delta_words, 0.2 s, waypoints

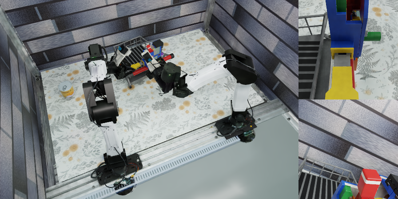R -4 686 745, -43 -7 90, 83 -43 36, 0. L -92 754 745, 76 45 47, 53 0 -85, 45. Camera 955, 0 81 59, 100 0 0

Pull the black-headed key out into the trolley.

R right 0 tipaway 0 L right 3 down 6 away 9 ccw 1 tipleft 1 open 1
